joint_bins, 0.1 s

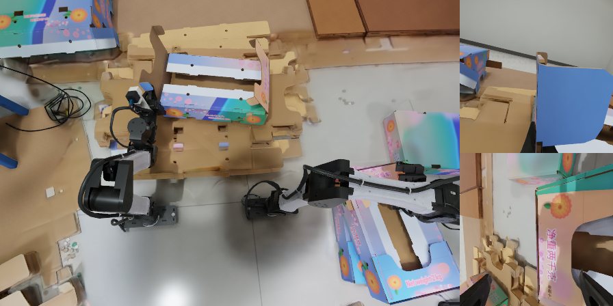R joints -106 99 103 -86 -42 -10, 16 -580 269, 62 -29 -73, -77 -6 -63, 91. L joints -8 84 24 69 -2 -14, 405 179 246, 98 -10 16, -14 -96 25, 3. Camera -151 -29 1017, 36 -6 -93, -8 -100 3

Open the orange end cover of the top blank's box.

130 135 131 125 131 126 254 128 128 128 128 128 128 0
